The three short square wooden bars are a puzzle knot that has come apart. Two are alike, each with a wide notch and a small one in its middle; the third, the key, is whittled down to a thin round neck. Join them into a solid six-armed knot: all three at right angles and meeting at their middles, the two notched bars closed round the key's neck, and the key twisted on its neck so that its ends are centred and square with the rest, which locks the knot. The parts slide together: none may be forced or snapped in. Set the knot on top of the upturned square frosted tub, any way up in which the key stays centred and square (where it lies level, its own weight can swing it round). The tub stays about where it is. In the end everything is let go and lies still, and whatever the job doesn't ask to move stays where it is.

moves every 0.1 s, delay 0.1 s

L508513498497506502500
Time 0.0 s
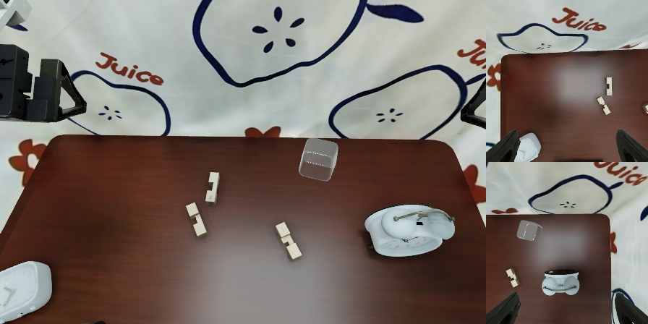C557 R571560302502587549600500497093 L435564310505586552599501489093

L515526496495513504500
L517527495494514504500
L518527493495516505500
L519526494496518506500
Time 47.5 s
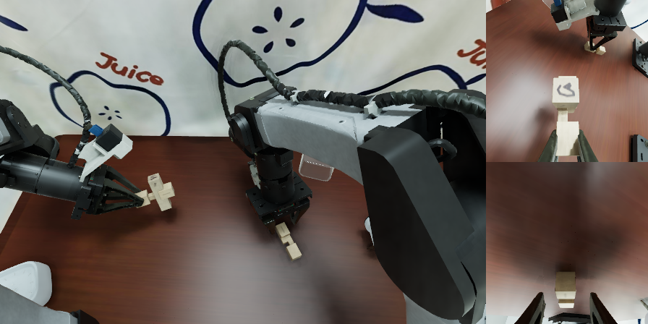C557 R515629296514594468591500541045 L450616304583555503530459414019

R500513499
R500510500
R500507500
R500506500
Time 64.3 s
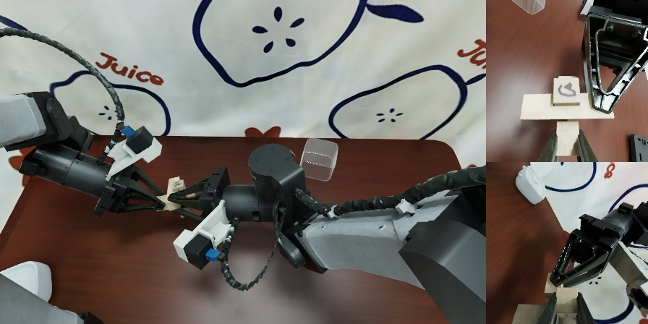C557 R471608299402519510487410542019 L460616302583555489515459410019

R499502496
R499505495499501501490
R499507494
R499509492
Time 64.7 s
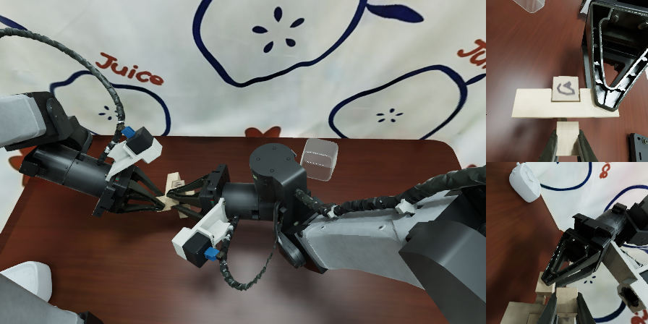C557 R471606301402516513490409540019 L460617302582555488514459410019

R499513489498499499490
R499515488497499499490
R499516487497499499490
R499518487496498499490
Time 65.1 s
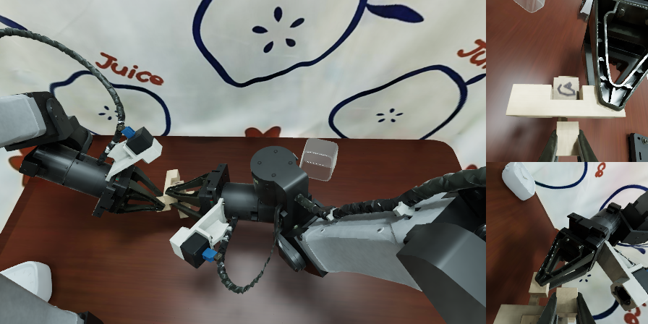C557 R470605301402514515493408538019 L460617302582555488514459410019

R500520488496498498490
R500521488496497497490
R500520487496497497490
R500521488496497497490
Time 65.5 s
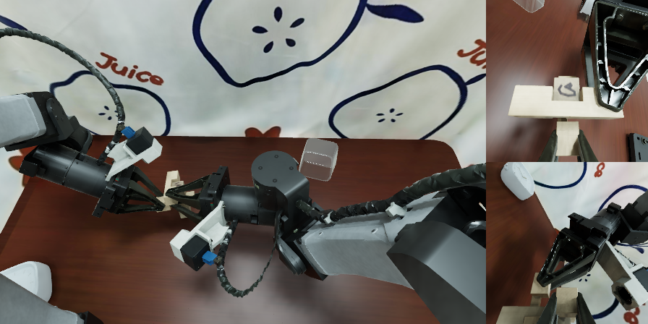C557 R470606300402513516494407537019 L460616302583555488514459410019

R501523488496497498490
R501524488496498498490
R502524488495498498490
R502525488494498497490
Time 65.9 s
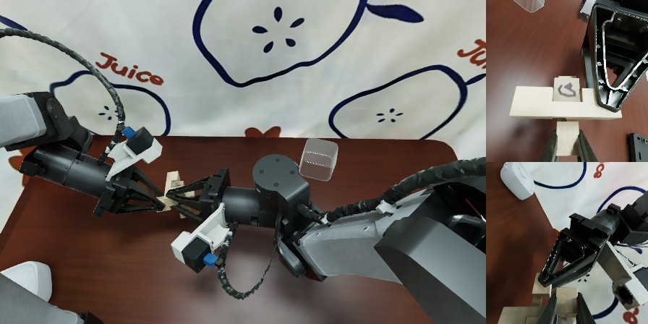C557 R470606300402511516495407536019 L460617302583555488514459410019

R502526487494497497490
R502526487493497496490
R502526487493497495490
R502526488493498495490
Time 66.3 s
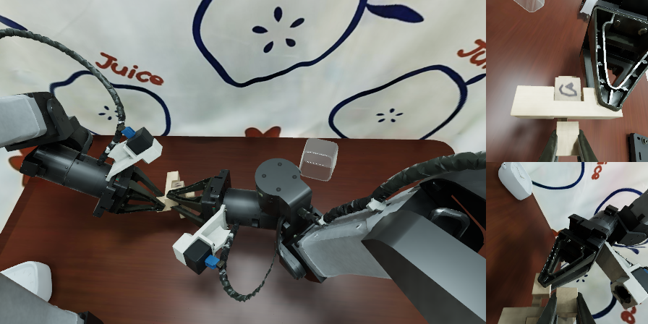C557 R470606300402509517497406535019 L460617302583555488514459410019

R502526488493498495490
R502526488492497495490
R501526487492497495490
R501525488492497494490
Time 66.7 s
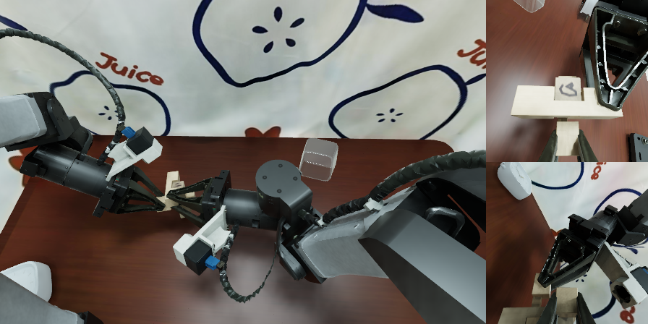C557 R470607300402508517498406534019 L460617302583555488514459410019

R502524489492498494490
R501522490492497494490 L501498501
R501521491492497494490 L501497501
R501520491492497494490 L501497501
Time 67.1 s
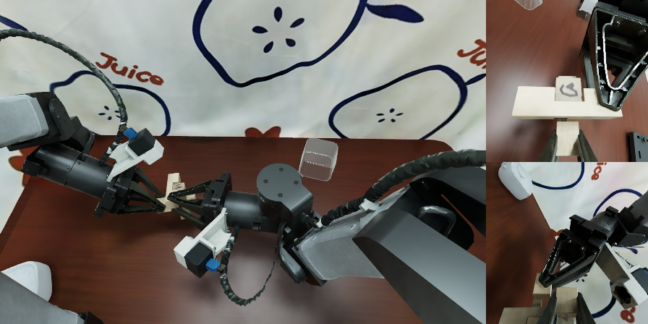C557 R471607299402508517498406534019 L460617302582556487514459410019

R501520491493497494490 L501497501
R501520491493497494490 L501497501
R500516493492497494490 L501497501
R500513495492497494490 L501497501
R500509496492497494490 L501497501
R500504498493498495490 L501497501
R499498499495498496490 L501498500
